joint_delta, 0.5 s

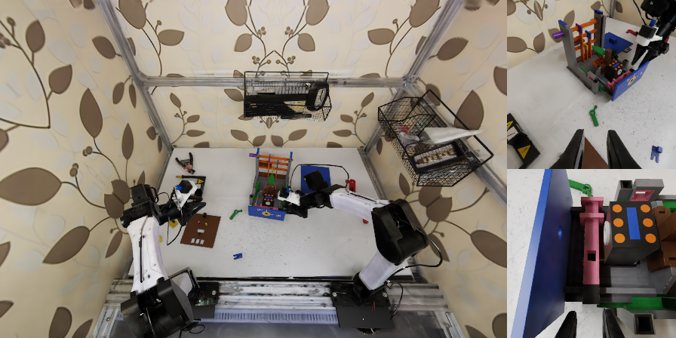R joints 25 99 58 -23 -35 -47, 308 -61 81, 10 67 -73, 99 -17 -2, 21. L joints 27 61 53 -61 62 66, 246 265 242, 56 -71 -43, -78 -62 1, 22. Camera -127 70 889, 63 1 -78, 1 -100 -1

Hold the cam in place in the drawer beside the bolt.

R494486499494490491499 L500500500500500500501
